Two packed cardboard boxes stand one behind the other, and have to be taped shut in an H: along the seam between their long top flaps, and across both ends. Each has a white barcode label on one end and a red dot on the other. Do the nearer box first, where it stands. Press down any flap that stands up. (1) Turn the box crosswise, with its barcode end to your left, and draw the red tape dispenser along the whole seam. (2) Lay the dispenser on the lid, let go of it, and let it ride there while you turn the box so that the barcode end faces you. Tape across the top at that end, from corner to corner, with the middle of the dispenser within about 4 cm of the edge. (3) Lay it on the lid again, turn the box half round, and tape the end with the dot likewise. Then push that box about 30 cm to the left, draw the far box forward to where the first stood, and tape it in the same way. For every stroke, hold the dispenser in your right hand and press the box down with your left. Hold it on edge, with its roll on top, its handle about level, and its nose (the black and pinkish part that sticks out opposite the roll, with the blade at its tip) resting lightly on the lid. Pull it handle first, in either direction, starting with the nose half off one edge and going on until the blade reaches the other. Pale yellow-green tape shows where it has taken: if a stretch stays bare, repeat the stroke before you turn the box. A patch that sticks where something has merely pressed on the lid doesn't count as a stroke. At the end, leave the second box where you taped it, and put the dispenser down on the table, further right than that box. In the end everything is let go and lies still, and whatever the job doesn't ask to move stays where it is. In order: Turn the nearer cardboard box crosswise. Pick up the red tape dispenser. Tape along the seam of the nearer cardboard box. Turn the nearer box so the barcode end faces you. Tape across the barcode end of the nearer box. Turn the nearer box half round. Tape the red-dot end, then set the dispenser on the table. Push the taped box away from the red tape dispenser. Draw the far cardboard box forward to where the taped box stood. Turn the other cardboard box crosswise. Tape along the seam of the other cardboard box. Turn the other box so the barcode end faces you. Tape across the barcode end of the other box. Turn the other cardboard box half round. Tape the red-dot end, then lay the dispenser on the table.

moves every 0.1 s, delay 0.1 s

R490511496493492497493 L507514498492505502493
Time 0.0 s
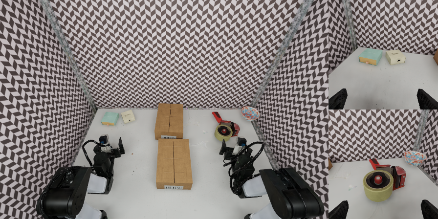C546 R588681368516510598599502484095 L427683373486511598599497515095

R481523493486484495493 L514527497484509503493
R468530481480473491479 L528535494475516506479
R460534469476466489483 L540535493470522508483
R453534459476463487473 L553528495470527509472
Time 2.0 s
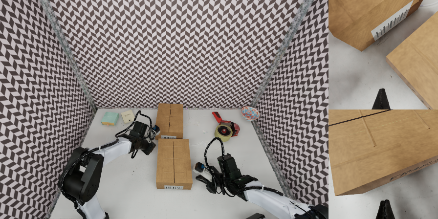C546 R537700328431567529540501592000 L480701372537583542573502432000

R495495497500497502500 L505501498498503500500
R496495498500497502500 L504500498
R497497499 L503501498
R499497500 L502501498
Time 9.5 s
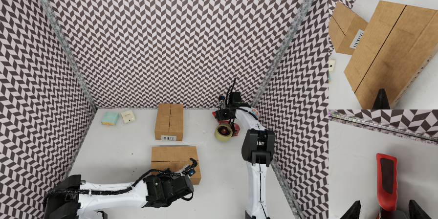C546 R588697426488584554598501522063 L506683327518566573552557436000

L500502499
L500502499
hold
R500502502 L500502499
R499505504
R499513508
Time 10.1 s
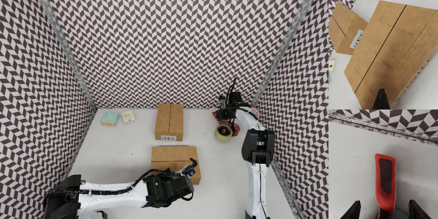C546 R589697427488583554598500521063 L506683327518566573552557436000

R498519511
R498524513
R497525513499500501500
R496521513
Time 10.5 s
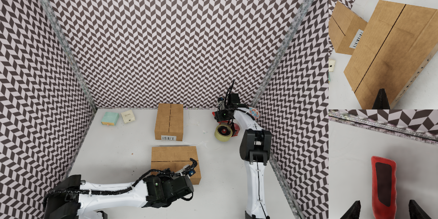C546 R589703430488584553598500521063 L506683327518566573551557436000

R495518513
R495512507500500501481
R495507503499500501481
R494503500499500501460
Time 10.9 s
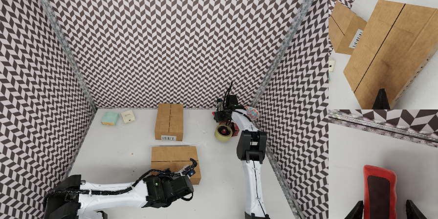C546 R589709434488584554598500521050 L506683327518566573551557436000

R495501500500500500460
R496502500500500500464
R496502500500500500464
R496501501500500500464
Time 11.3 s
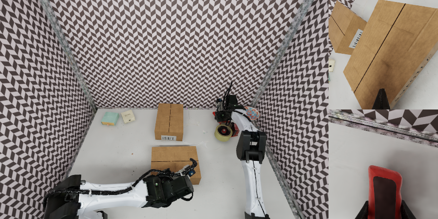C546 R589709434487584553598501522037 L506683327518566573551557436000

R496500501
R498495499502500500490
R498489497504501500490
R498486484505500500490
R497483472505500500490
R497488454
R496493441
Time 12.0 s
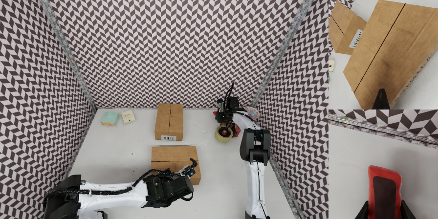C546 R588706430488580559598499521037 L506683327518566573551557436000

R495494435498500500490
R495495434
R496495434498499500490
R496494434
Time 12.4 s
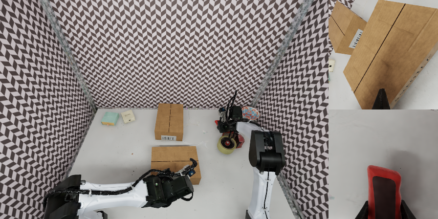C546 R587707410489581557598499521037 L506683327518566573551557436000

R497495433498499500490
R498495433
R498496437
R499495441499500501490
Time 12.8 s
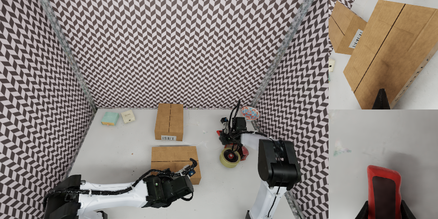C546 R586707389488582556598499521037 L506683327518566573551557436000

R499498450
R500501458
R500502468499500501490
R500502474
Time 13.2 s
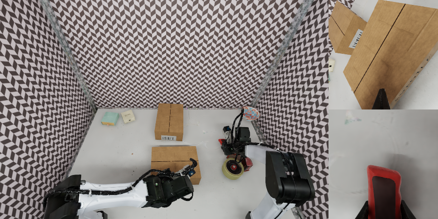C546 R586707376489582556598499521037 L506683327518566573551557436000

R499505478496499501521
R499507479494499501521
R500512473489500500520
R501511472487500500500
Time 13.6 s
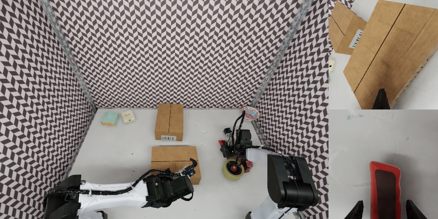C546 R586707374489582557598499521056 L506683327518566573551557436000

R502512461476501498500
R503512451465502496500
R504508448457502493500
R504505448452502492500
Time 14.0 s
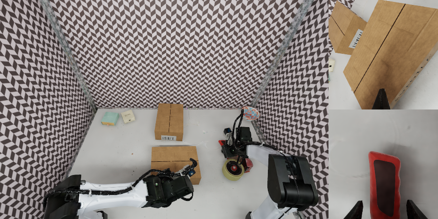C546 R587707370492589544598499520057 L506683327518566573551557436000

R503501451452501491500
R502495453453501491500
R501492458456501491500
R501490463459501492500
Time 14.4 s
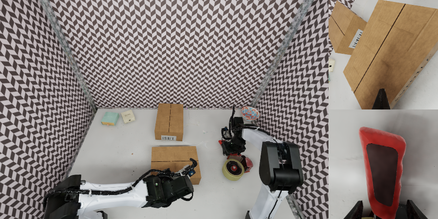C546 R588707366499600507598499520057 L506683327518566573551557436000

R500493473469501494500
R499495482478501496500
R498495482485501497500
R498494483490501498500
